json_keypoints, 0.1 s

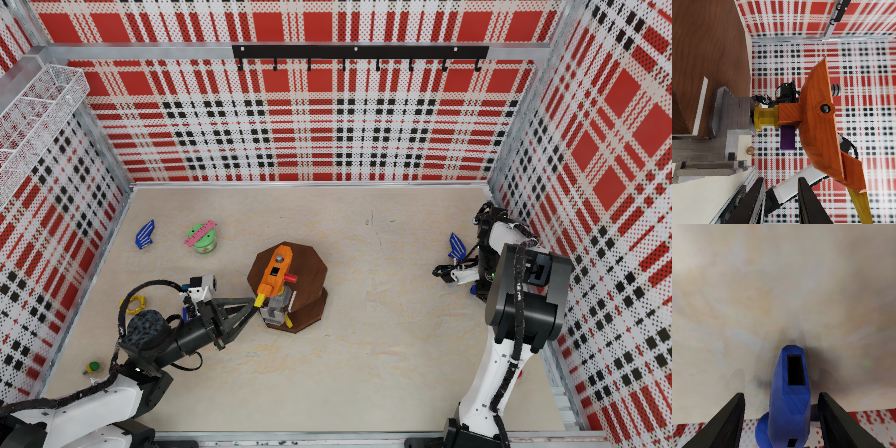R 355 -456 24, -5 -25 -97, 98 -20 0, 53. L 238 99 184, 51 -86 0, -1 -1 100, 22. Camera -124 -61 876, 64 -1 -77, -1 -100 1
{"right": {"points": [361.8, -425.8, 139.8, 319.4, -448.8, 24.0, 391.2, -463.3, 23.7]}, "left": {"points": [176.7, 201.8, 183.9, 237.7, 98.4, 204.7, 238.1, 98.8, 162.3]}}

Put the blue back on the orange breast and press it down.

{"right": {"points": [363.0, -425.8, 137.9, 322.0, -448.6, 21.5, 394.3, -463.1, 22.2]}, "left": {"points": [176.8, 201.8, 184.0, 237.7, 98.3, 204.2, 238.1, 98.8, 162.5]}}
